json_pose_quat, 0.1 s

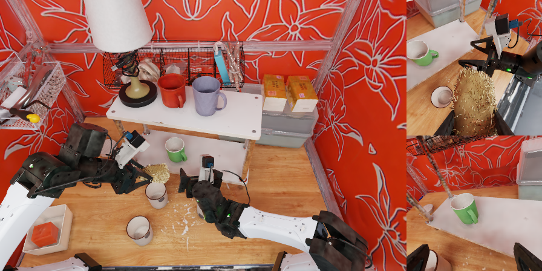R 292 -28 203, 92 30 -25, 23 -94 -25, 94. L 204 106 329, 31 -66 -68, -79 -58 21, 40. Camera -126 -55 882, 64 0 -76, -1 -100 -1
{"right": {"position": [0.292, -0.028, 0.203], "rotation": [0.175, -0.790, -0.019, -0.587], "gripper": 0.094}, "left": {"position": [0.204, 0.106, 0.329], "rotation": [0.261, 0.835, -0.378, 0.303], "gripper": 0.040}}

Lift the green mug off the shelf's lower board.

{"right": {"position": [0.312, -0.016, 0.179], "rotation": [0.177, -0.775, -0.066, -0.603]}, "left": {"gripper": 0.030}}
